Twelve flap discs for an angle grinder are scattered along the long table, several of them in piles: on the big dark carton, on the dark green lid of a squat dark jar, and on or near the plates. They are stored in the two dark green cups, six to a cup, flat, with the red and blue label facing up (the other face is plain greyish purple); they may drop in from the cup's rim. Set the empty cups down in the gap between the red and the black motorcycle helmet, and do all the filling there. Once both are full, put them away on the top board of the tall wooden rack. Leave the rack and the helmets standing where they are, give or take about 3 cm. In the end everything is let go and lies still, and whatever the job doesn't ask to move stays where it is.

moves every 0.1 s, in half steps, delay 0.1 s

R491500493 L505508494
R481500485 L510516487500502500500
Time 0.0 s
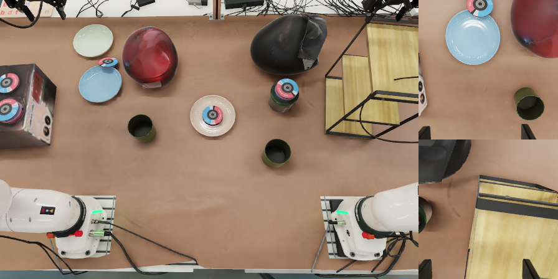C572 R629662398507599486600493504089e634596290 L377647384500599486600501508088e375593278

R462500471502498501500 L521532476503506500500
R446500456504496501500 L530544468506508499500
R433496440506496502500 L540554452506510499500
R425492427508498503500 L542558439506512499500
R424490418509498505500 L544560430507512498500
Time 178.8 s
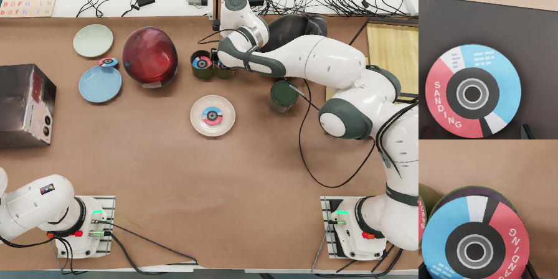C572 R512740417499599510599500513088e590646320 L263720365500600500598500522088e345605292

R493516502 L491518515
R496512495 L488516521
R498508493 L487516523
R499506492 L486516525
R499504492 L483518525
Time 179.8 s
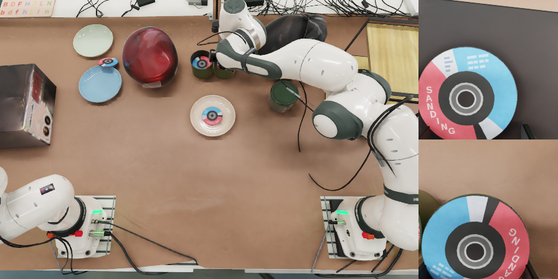C572 R511743418498599510599500513088e589651321 L264721366500600500598500521088e344606293

R499500492498500499514 L481512521
R498500493 L482512519
R499500494 L486508515
R498500496 L493504509
L498498503
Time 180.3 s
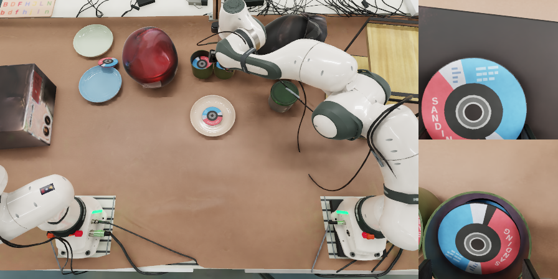C572 R511743417498600509599500513089e589651321 L262723369500600500598500522088e343608294

hold
R504500501 L501498496
R504500501 L502498494
R504500501 L504498495
R504500501 L502498497
L502498497
R502484491 L502498497498500499482
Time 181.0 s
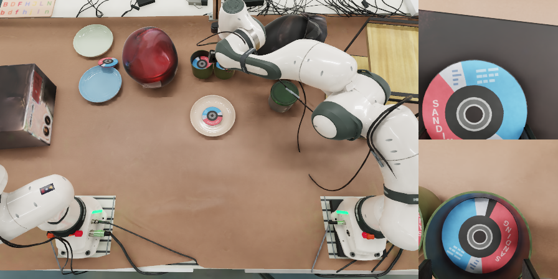C572 R511743417499600509599500513089e588650321 L261723369500600500598500522088e343608295

R502470481 L502498497498500499482
R498458453 L502490497500500500483
R496450426497502498500 L501484498500500500484
R496450414 L501480498500500500484
R497466406496504499500 L516454499502502501484
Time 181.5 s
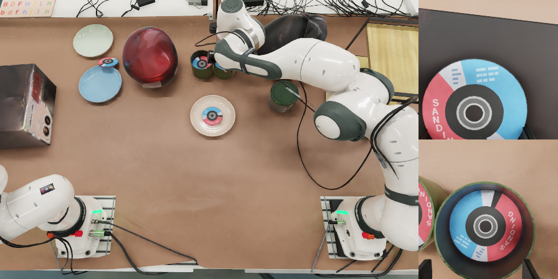C572 R509739412499600508599499514089e588645319 L262722368501600499598499522087e343608294

R496484404497506500500 L528430499
R499500403497506500500 L542406497
R503504424 L541416496
R500508422 L562432495
R495508418499506502500 L580456491
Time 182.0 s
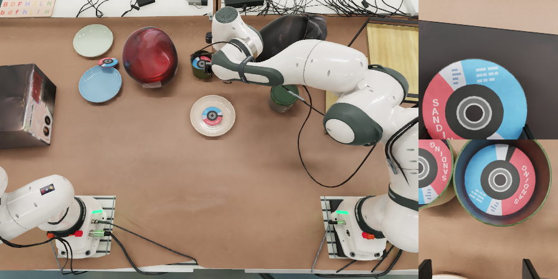C572 R506739397501600506599498512089e588635313 L267711371502600501598497521087e347604291

R491508410499506502500 L597474486496502505490
R489508403498506503500 L609482483496502505490
R487508399 L613484481498502506490
R490506399498504503500 L610484479499502507490
R493506398499504502500 L607484479501502508490
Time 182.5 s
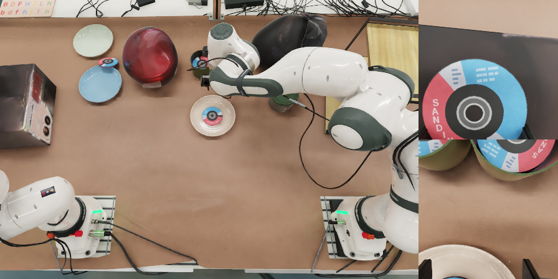C572 R503743383501600504599499511089e587630309 L283709372505600500598495520087e353600287

R493506398497506500500 L604484480501502511490
R492506400499506502500 L602486483501502511490
R490508401498506503500 L603486484503504510490
R490510401498504503500 L602488486503504510490
R491510404 L599488486503502510490
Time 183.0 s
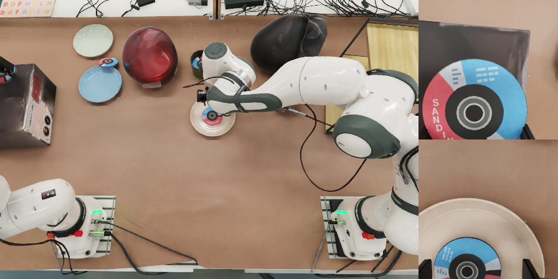C572 R499747367502600501600498509089e586626304 L302709372505600499598495518087e360595281

R493520414498504503500 L599488486503502510490
R495530425499506504500 L599488486504502511490
R497538435499506504500 L597488486504504511490
R500530452 L597488486504504511490
R499522466 L597488489504504511490
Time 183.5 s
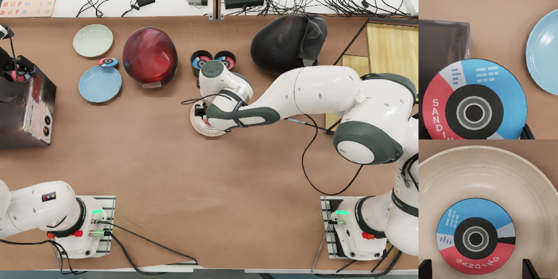C572 R498754355502600499600498508089e585625302 L321708373505600499598495517087e365593276

R497514478 L594488489504502511490
R494508485 L594488489504502511490
R494504488 L593488491504502511490
R494504488 L592488493504502511490
R494504488 L592488493506504512490
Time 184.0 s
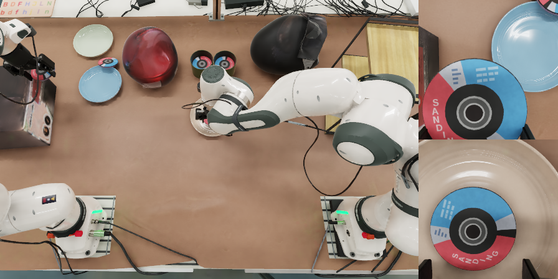C572 R499756353502600499600498507089e584625301 L339708375505600499599495516087e369592272

R494504488 L592488493506504512490
R493502489 L589490493507504511490
R496502489 L589490493507502511490
R496500492 L588490495507502511490
R501496496 L586490496507502511490
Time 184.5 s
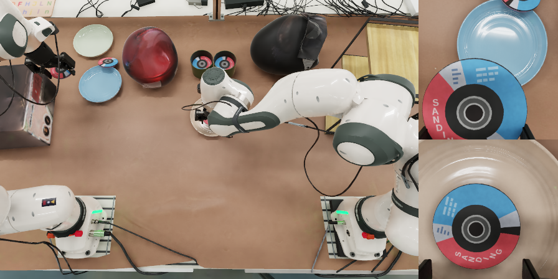C572 R497757352500600499600500506089e584625301 L360707377504600498599496514087e372591271

R503494500 L588488497507502511490
R503494502 L590488499508502509490
R503494502 L587488499508502509490
R503494502 L587488502507502508490
R503494502 L588488505507502508490
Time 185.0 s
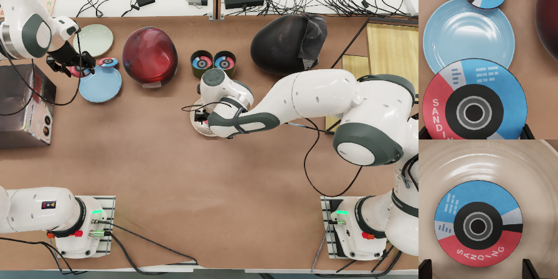C572 R497757352500600499600500506089e584625301 L378707378503600498599497513087e375591270

R503494502 L587486509507502508490
R504496501 L587486515508502506490
R504498501 L589488519508502506490
R506500499 L588492520507502508490
R506500499 L590496524505502506490
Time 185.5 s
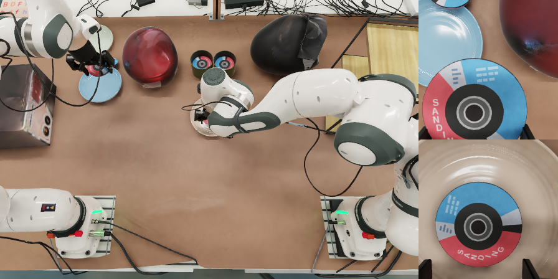C572 R497756352500600500600500506089e585625301 L394705379503600500599497511087e378591271

L590498527505502506490
L589500529505502506490
L588500530504502508490
L588500530504502508490
L588500530504502508490
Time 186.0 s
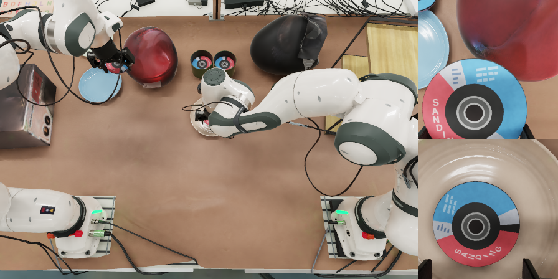C572 R498756352500600500600500506089e585625301 L414705383504600501599496510086e381593276

L588500530504502508490
L589500529504504508490
L588500530504504508490
L591502530504502508490
L590504531504502508490
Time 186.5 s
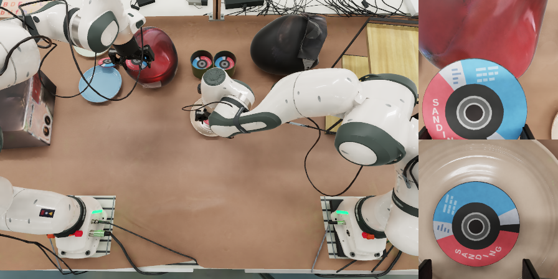C572 R498756352500600500600500506089e585625301 L431705386504600501600496509086e384596283

L590506531502502507490
L591514533502502507490
L590520534504502508490
L590524534504502508490
L590532534504502508490
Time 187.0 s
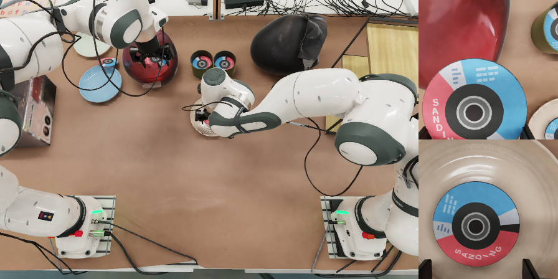C572 R498756352500600500600500506089e585625301 L446708389503600501600497508086e388601291

L587536535504502508490
L584540535505502506490
L584544535505502506490
L583548534505502506490
L581548535506502505490
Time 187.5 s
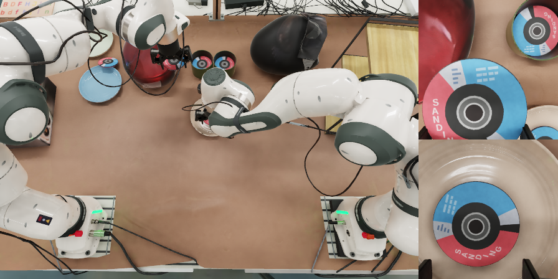C572 R498756352500600500600500506089e585625301 L463718393503600500600497506086e396610302

L581550535508504506490
L580550537508504506490
L579548536508502506490
L558534533508502506490
L548528532508500506490
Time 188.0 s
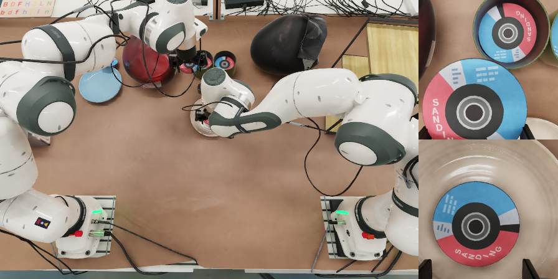C572 R498756352500600500600500506089e585625301 L475727396503600500600497504086e402619309

L538522532508500506490
L534518531509500507490
L531516529509500507490
L526512525509500507490
L522510524508500506490
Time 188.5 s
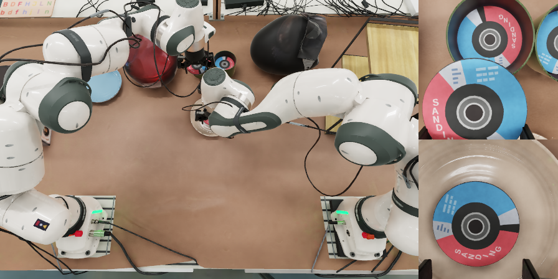C572 R498756352500600500600500506089e585625301 L481732399503600500600497504086e406626313

L517508523508500506490
L514506524508500506490
L513506523509502507490
L513506523509502507490
L514506521509502507490
